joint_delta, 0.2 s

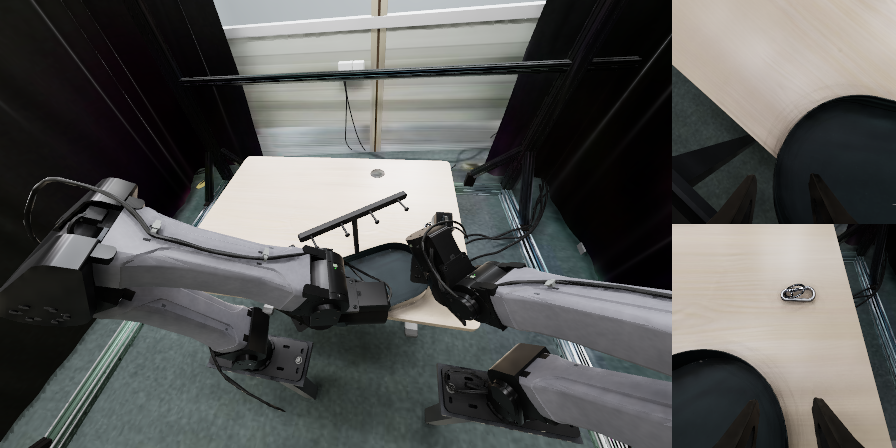R joints 41 65 19 -4 31 30, 249 -120 56, 74 -3 -67, -2 -100 2, 41. L joints -74 72 35 -65 -29 -119, 117 137 56, 42 32 -85, 65 -76 3, 41. Camera -87 -1 556, 63 19 -75, 18 -98 -9

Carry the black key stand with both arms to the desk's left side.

R501498500503504506499 L497501498475494496499
